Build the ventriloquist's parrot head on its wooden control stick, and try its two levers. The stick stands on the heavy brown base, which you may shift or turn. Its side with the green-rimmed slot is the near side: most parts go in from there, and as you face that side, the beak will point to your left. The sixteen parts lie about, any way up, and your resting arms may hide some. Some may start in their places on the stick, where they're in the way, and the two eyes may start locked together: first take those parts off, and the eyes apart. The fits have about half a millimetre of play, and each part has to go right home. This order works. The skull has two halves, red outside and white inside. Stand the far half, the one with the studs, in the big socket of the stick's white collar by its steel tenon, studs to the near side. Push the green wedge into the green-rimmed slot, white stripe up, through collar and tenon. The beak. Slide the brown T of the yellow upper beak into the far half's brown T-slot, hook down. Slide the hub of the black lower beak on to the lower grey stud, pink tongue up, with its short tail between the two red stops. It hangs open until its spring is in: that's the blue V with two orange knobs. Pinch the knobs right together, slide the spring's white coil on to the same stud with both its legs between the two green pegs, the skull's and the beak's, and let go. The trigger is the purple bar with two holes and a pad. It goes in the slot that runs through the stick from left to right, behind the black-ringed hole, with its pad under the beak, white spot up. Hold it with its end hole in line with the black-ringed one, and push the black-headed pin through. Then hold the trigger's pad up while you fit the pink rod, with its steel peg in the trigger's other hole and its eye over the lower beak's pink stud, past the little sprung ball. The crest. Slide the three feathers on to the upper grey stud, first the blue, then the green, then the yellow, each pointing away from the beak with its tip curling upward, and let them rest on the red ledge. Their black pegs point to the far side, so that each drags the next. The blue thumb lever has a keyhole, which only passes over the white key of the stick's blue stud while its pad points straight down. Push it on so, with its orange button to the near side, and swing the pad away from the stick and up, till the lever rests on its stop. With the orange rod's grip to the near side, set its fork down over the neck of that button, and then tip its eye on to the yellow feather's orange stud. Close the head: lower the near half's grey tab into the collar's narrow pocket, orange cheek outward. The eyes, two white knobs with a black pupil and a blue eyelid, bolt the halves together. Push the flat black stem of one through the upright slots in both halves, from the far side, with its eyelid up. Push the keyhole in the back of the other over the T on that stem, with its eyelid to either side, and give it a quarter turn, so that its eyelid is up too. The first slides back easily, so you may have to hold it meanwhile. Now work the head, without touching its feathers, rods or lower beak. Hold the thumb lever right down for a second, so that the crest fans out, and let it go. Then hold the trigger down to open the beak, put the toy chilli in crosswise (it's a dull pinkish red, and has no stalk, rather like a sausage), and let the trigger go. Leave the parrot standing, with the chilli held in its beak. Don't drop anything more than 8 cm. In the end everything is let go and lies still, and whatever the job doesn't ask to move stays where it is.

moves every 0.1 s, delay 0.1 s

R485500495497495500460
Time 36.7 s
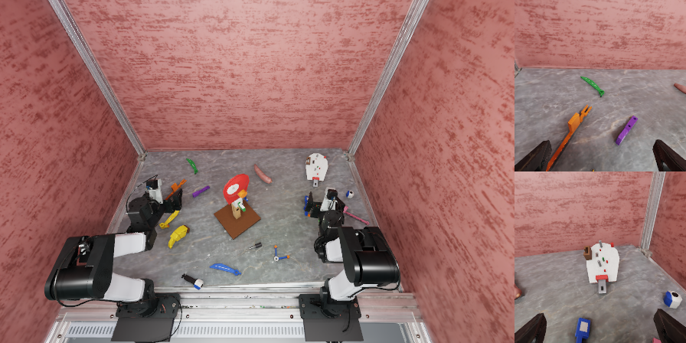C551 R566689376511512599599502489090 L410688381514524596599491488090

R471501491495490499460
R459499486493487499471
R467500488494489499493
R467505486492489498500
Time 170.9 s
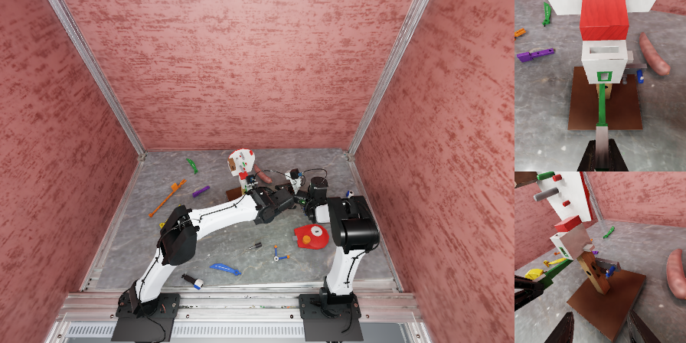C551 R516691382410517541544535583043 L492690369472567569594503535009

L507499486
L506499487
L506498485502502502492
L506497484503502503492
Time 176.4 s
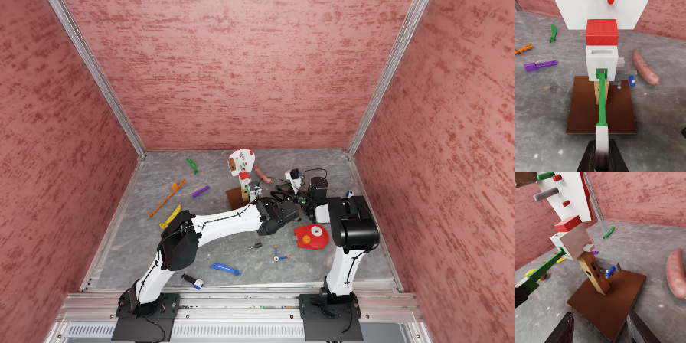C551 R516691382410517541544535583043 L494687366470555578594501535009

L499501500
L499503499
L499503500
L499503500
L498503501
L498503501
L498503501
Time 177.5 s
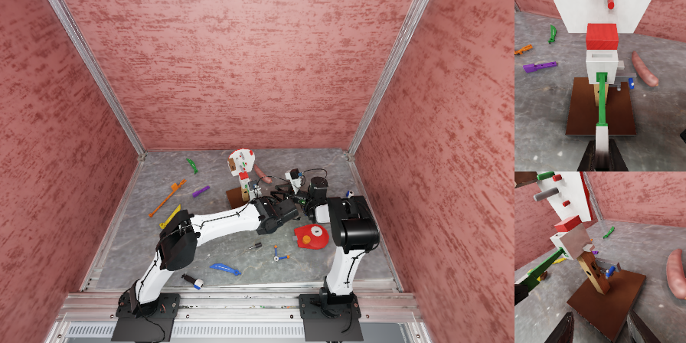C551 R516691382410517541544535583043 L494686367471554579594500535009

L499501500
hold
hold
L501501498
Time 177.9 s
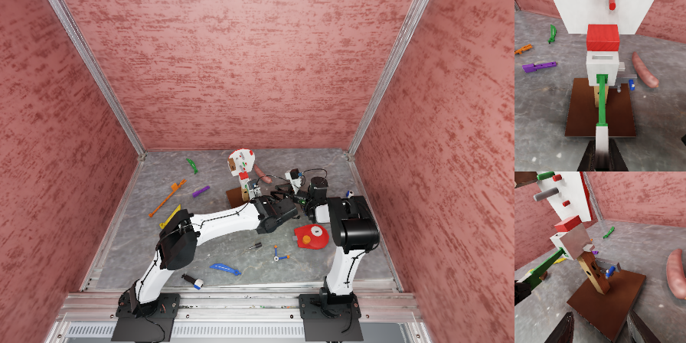C551 R516691382410517541544535583043 L494687367471555579594499535009

L500501498
L500501498
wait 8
L499500502
L498499505
L498499507
L497499509
L497499511
L497499511
L497499512
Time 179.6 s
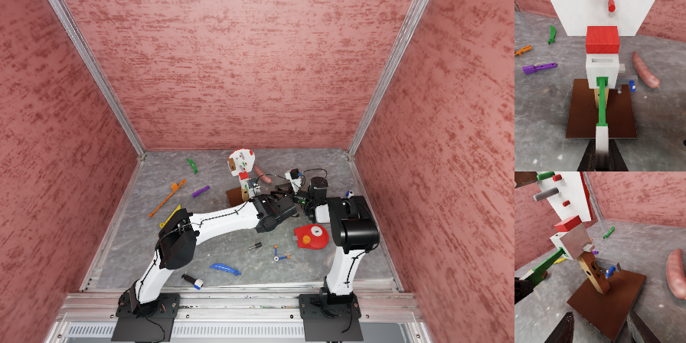C551 R516691382410517541544535583043 L493686368471555578594500535009

L496499513
L497499512
L497499512
L497499512
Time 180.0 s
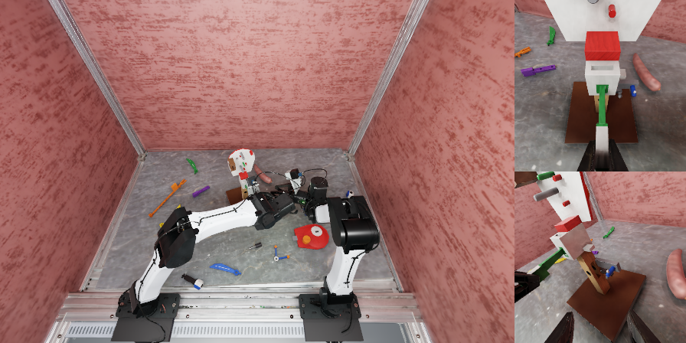C551 R516691382410517541544535583043 L492686371471555578594500535009

L497499512
L497499512
L496499513
L497499512
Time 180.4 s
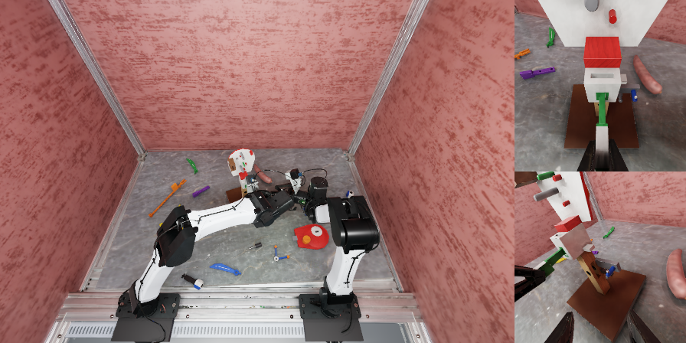C551 R516691382410517541544535583043 L492686373471555578594500535009

L497499512
L496499513
L497499512
L496499513
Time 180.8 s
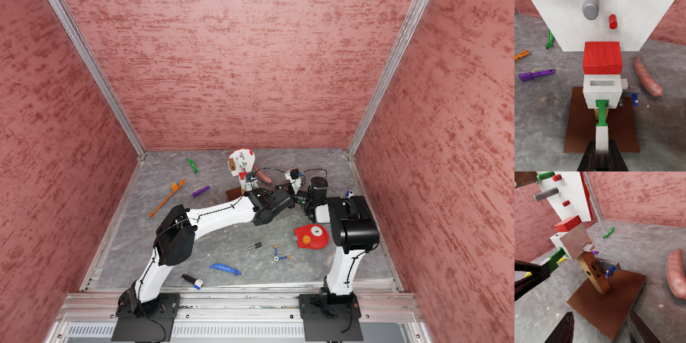C551 R516691382410517541544535583043 L491686374471555578594500534009

L494500516
L494500516
L493500519
L500500500500500500492
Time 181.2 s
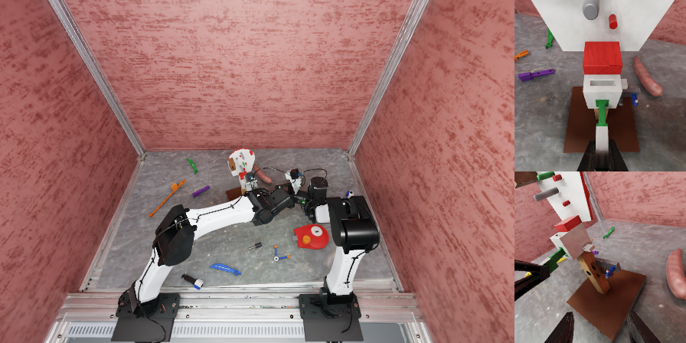C551 R516691382410517541544535583043 L491686374472556578594500534009

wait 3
L501500503501498499492
L502500504501496499492
L501499504500498499492
L499498505499499499492
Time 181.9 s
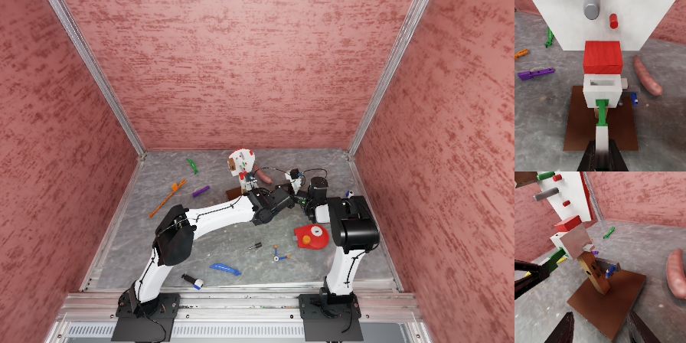C551 R516691382410517541544535583043 L491686374472556578594500534009

L498499505501501500492
L496500505502502500492
L496502506503502501492
L497502507505500501492
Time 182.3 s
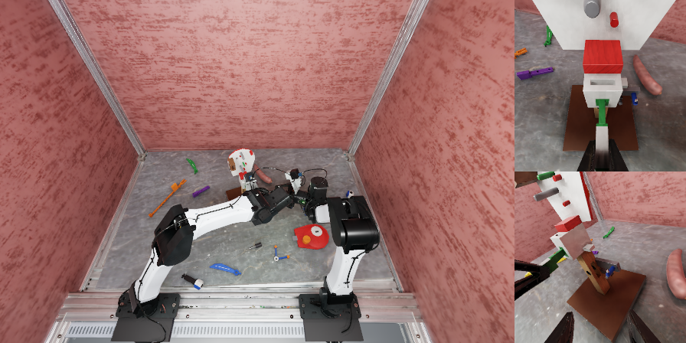C551 R516691382410517541544535583043 L491687374472557577594499534009

L499501508503497502492
L500501508503495502492
L499500508501496502492
L498499507501498502492
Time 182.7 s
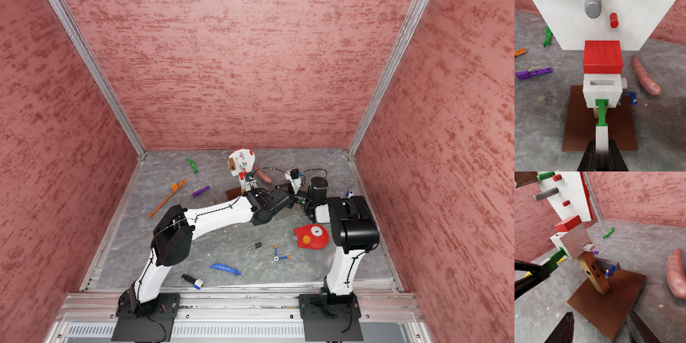C551 R516691382410517541544535583043 L491686374473557578594499534009

L497501506
L498500507
L498501507
L498501507
L498500507
L498501507
L498501506
L498501506
L498501506
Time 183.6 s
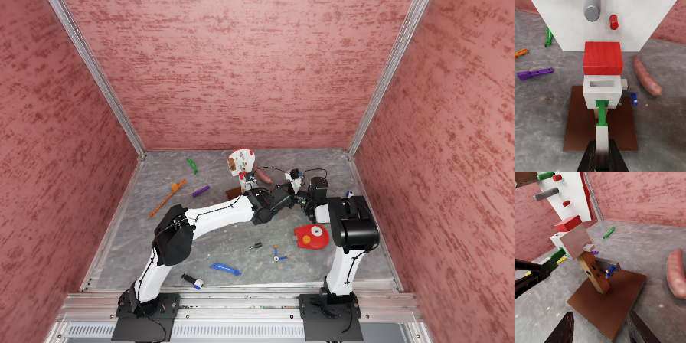C551 R516691382410517541544535583043 L491686375472557578594499534009

L498500504
hold
hold
hold
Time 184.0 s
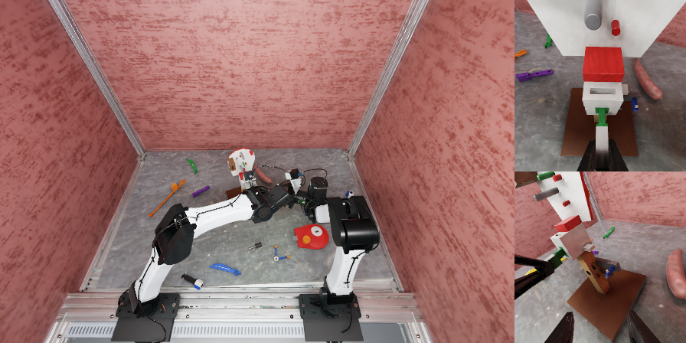C551 R516691382410517541544535583043 L490686376472556578594498535009

hold
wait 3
L499500502
L498500504
L498500505
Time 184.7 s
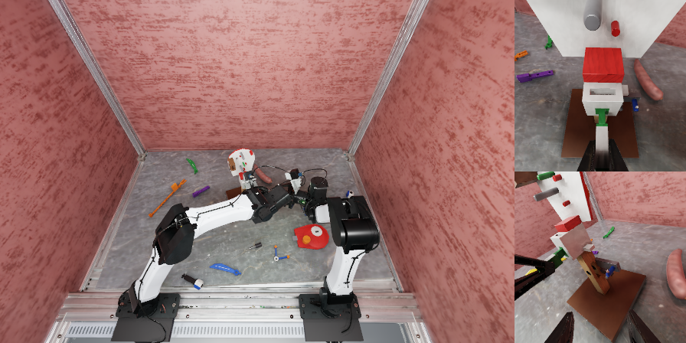C551 R516691382410517541544535583043 L490686376471556578594499535009

L497501507
L496500509
L495500511
L495501512
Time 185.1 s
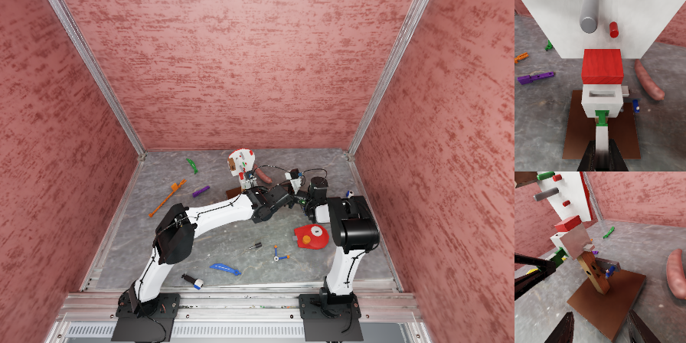C551 R516691382410517541544535583043 L490686377471555578594501535009

L496501510
L496501507
L497501505
L497501504
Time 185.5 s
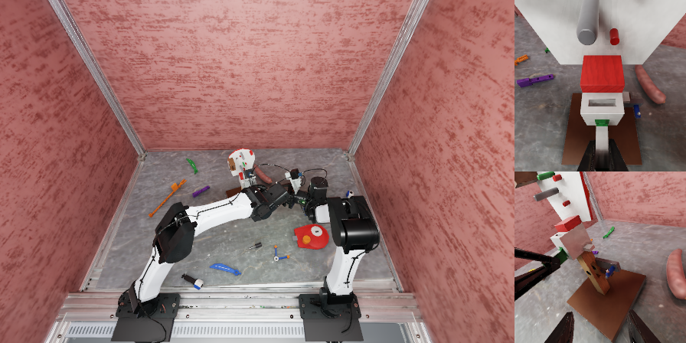C551 R516691382410517541544535583043 L489686379470555578594501535009

L498501504
L497501504
L498501504
L498501504
L498501504
L498501503
L501500501499500499538
L503500498500501499538
L502501496499501500527
L505503489497503502500
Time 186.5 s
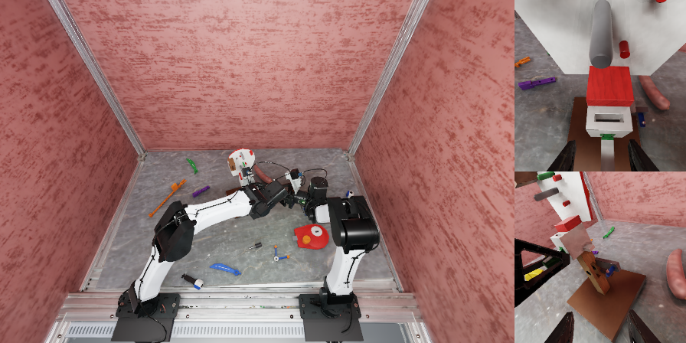C551 R516691382410517541544535583043 L487686381469554578593501537045

L507499476495504503500
L508494464493505504500
L510488457492507500500
L512482452491510495500
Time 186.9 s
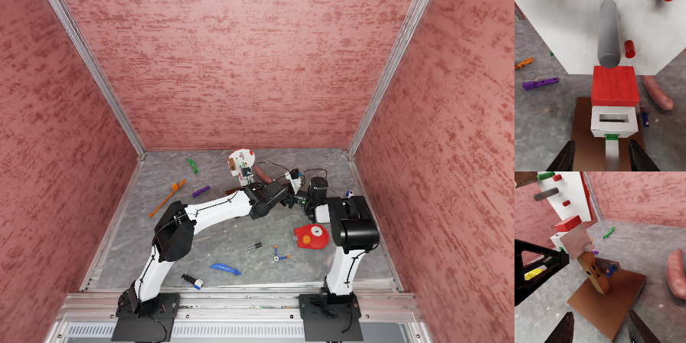C551 R516691382410517541544535583043 L487686379467554577593504537046

L504479451488514490500
L494482451484517488500
L487491453482519490500
L485498457481521493500
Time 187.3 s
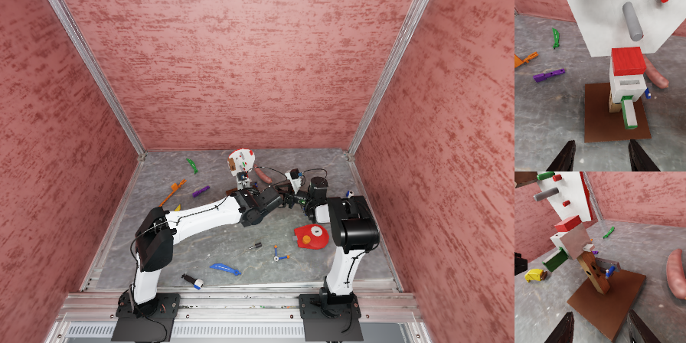C551 R516691382410517541544535583043 L483680367477561575596503527046

L490505465482520495500
L492508470483518497500
L494509472485518497500
L491510470485518498500
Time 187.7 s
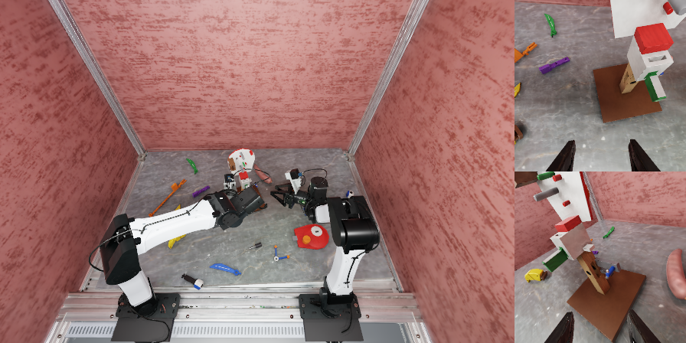C551 R516691382410517541544535583043 L474679360487571569599504514046

L489508470485517497500
L486507469484518497500
L482509467483520497500
L482511467483520497500
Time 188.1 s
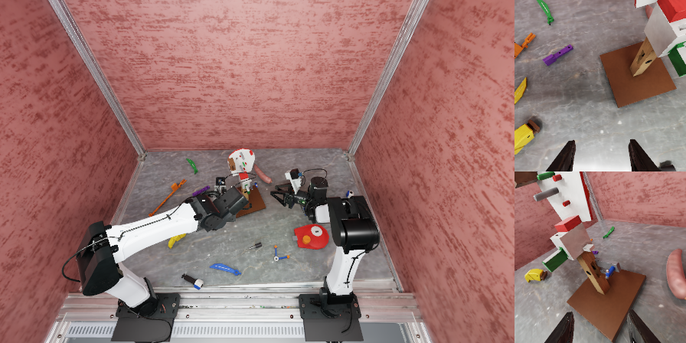C551 R516691382410517541544535583043 L465681355493578562600506503046

L481512467483522497500
L481514466482523497500
L484515467483522497500
L483515468483522497500
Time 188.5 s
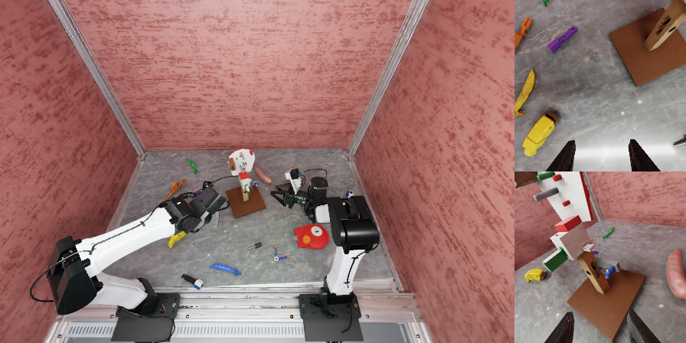C551 R516691382410517541544535583043 L455684350499584554599506492046

L482516468482523497500
L484516469483522496500
L483517471484523496500
L482518472485524496500
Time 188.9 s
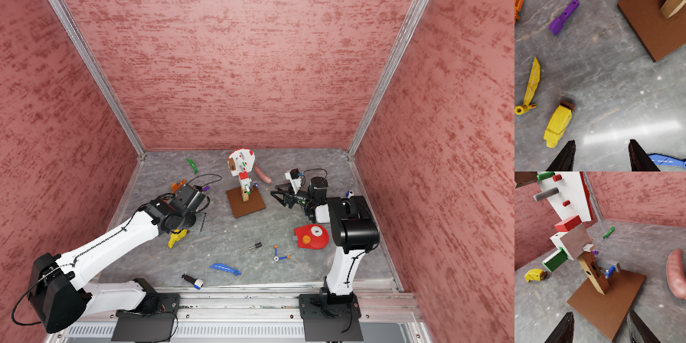C551 R516691382410517541544535583043 L443687346504590543598506479046

L485516475487522496500
L485516480488521497500
L485517484490521498500
L482519487491520499500
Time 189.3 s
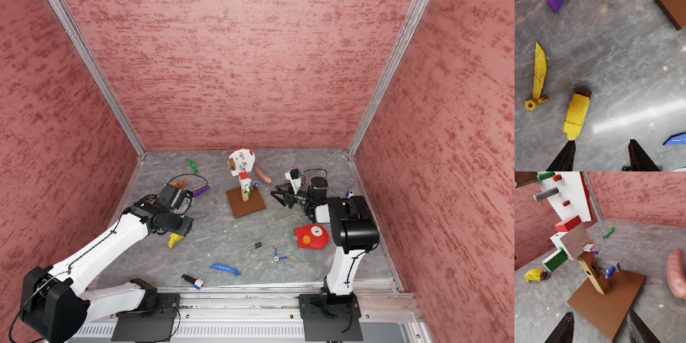C551 R516691382410517541544535583043 L430693343506595532594506466046

L491515488492517498500
L498513489493517496500
L502513490493515495500
L502516490492513495500
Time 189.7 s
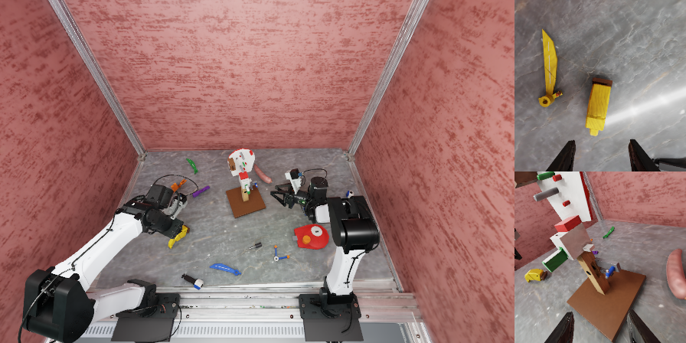C551 R516691382410517541544535583043 L420697342504596526590508457046

L505515491493512495500
L508512493494511494500
L510509493495510493500
L511507494496509493500
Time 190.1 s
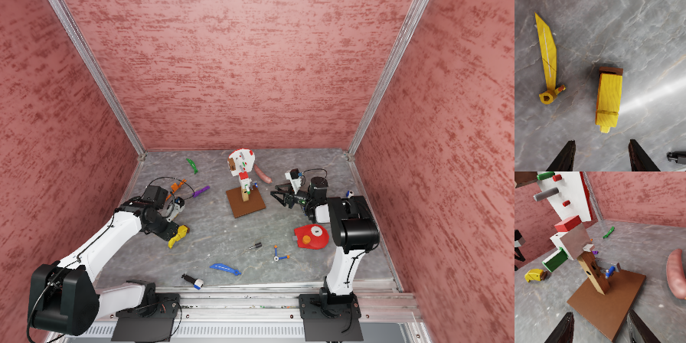C551 R516691382410517541544535583043 L415701341502598521587508452046

L512507494496508492500
L512508494496507492500
L512508494496507492500
L514506494496506492500
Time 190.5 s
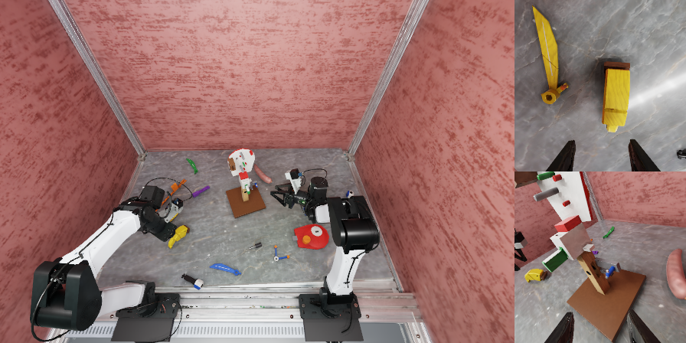C551 R516691382410517541544535583043 L413703341502598518586508449046

L517504495497506492500
L518503495497505492500
L519502495498505491500
L519502495498504491500
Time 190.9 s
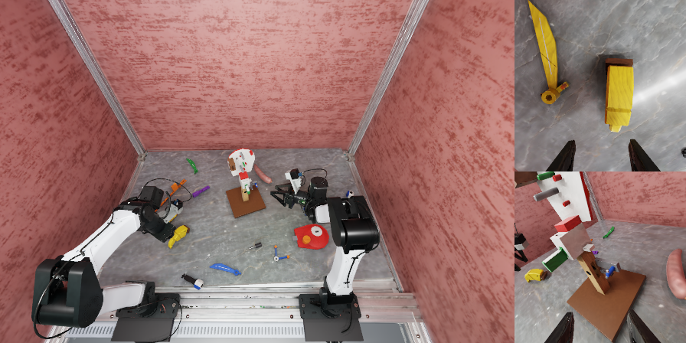C551 R516691382410517541544535583043 L412704341502598517585508447046

L519501495498504491500
L517501495498503492500
L514501496498502494500
L510501496498502496500
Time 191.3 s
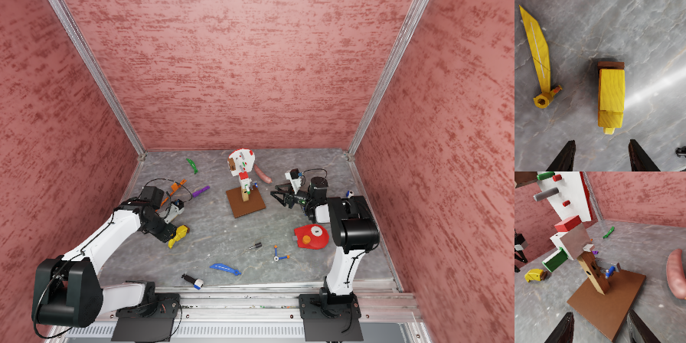C551 R516691382410517541544535583043 L414704340506598517584504446046

L506501497499501497500
L502501498
hold
hold
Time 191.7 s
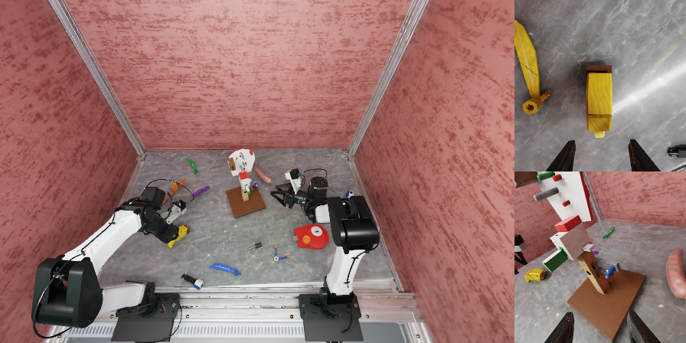C551 R516691382410517541544535583043 L417705340510598516583500444046

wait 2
L497508502
L496515503499499501500
L497515503
L497514506
L497511508
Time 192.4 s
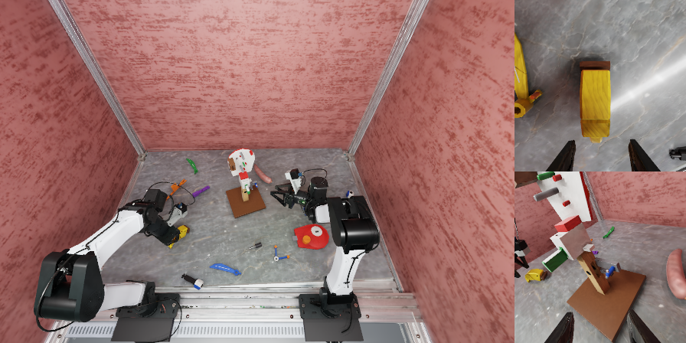C551 R516691382410517541544535583043 L417709338510599512583498444046

L497512508
L497509507
L498508508502500500500
L498507508
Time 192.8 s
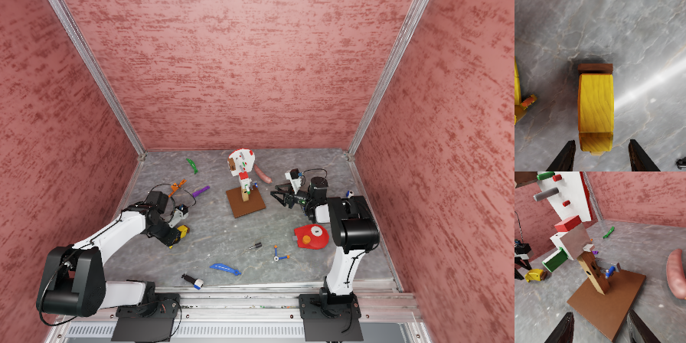C551 R516691382410517541544535583043 L417712339510599512583498444046

L499508506
L500509505
L500507505
L500504505
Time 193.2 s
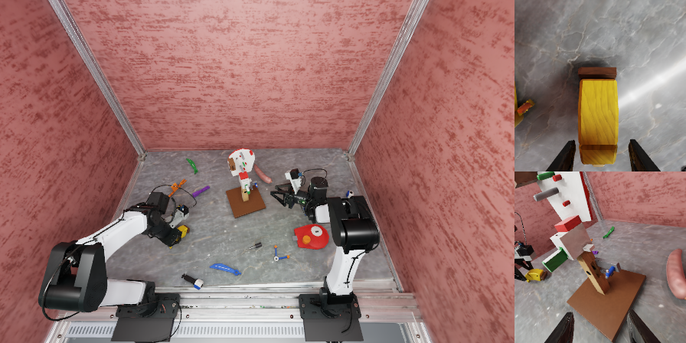C551 R516691382410517541544535583043 L417715340510599512583498444046

L500501505
L500500505
L500500504
L500500503
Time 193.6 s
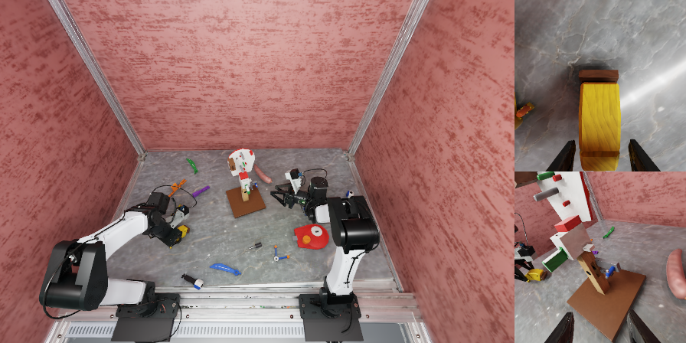C551 R516691382410517541544535583043 L417715340510599513583499444046

L500500503
hold
hold
L499500500500501500460
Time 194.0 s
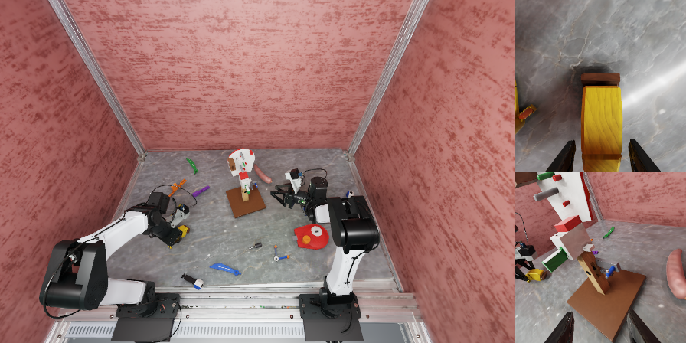C551 R516691382410517541544535583043 L417715341510599514583499444046

L499500500500501500460
L499500500500501500474
L499500500500500500473
L499500500500500500473
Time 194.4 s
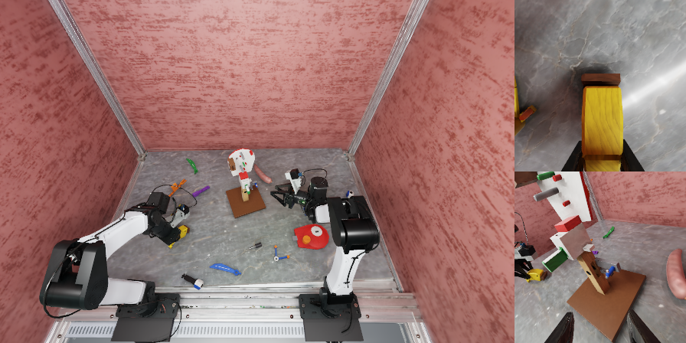C551 R516691382410517541544535583043 L417715341510599514583499444028

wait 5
R492487495500502502500 L504487498499501499490
R484474489499504503500 L508474496498503498490
R479461485499507504500 L520460502501506494490
R474451483501508505500 L530450508504509490490
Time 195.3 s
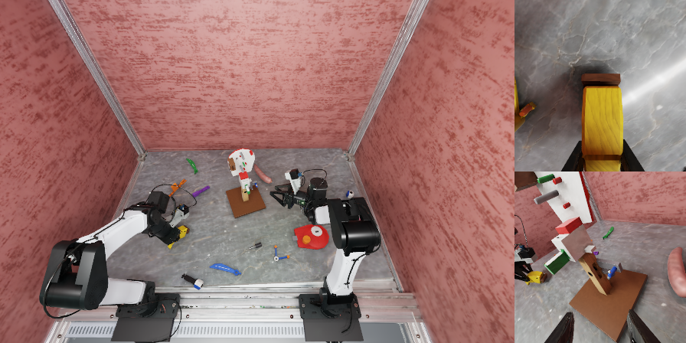C551 R514688381411517543546537581043 L417713340511599512582498443028

R475453484499510506500 L542447513507512486490
R478462486496512506500 L549447515508515483490
R488479492494510504500 L547452514509515484490
R497493499494508502500 L543456513509514485490
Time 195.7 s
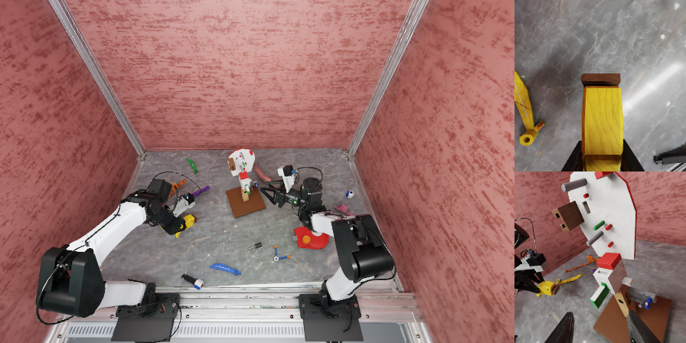C551 R506673375412510546547536581043 L426700345522596517576494436028

R503504503494506501500 L539460513508512487490
R502507502495504500500 L538461514508512488490
R502505501497503500500 L539461515509513488490
R502505500497502499500 L537463515508513488490
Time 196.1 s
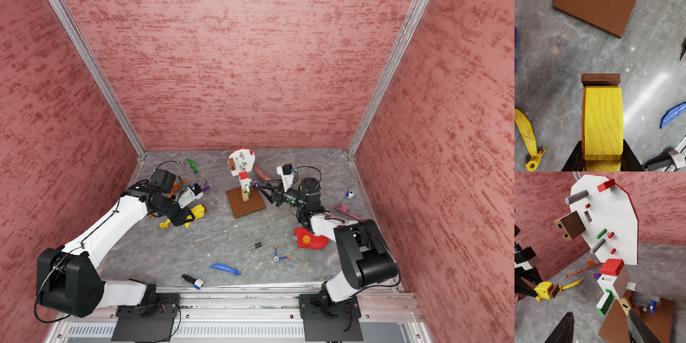C551 R504670374414510550550539577043 L439688351537590521566491425028

R501504500 L537462514509513488490
L538460515509513488490
L538460514509513488490
R500497499 L539459514509513488490
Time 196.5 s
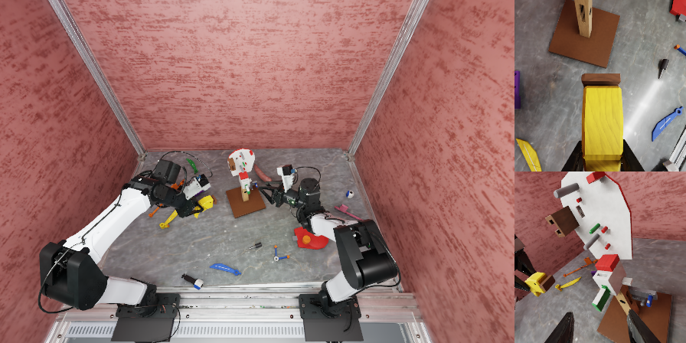C551 R505672375415512552552541575043 L448679356548585523556491418028

R500497499 L539460514509513488490
R500497499 L537462512509513488490
R500498499 L533464514509512490490
L528467515509510491490
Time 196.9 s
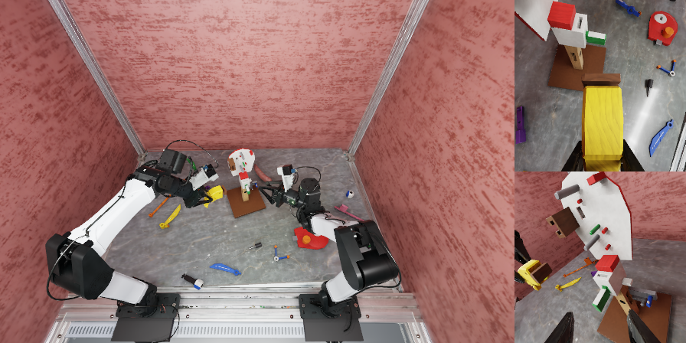C551 R505672375415512552552541575043 L457670360558578523546492412028

L525469515508509493490
L521474511507507494490
L516478510506506495490
L512482509505505495490
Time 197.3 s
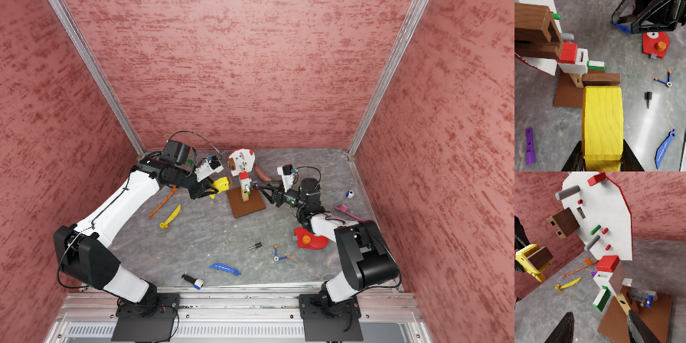C551 R505672375415512552552541575043 L462664365563574524541495409028

L510483510505505496490
L509484509504504496490
L508484508504504496490
L507484508504503496490
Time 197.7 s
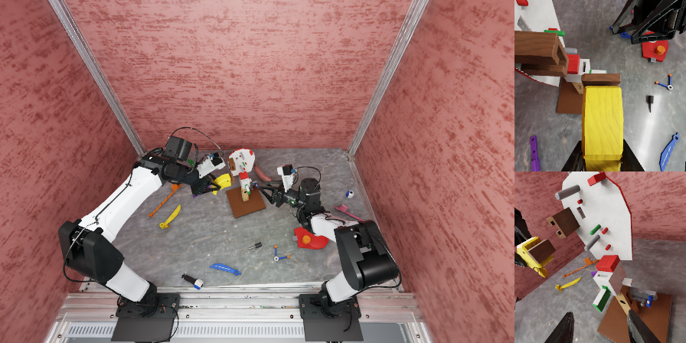C551 R505672375415512552552541575043 L464662368564573523538496408028

L506484509504503497490
L505485508504502497490
L505487506504502497490
L504489503503502497490
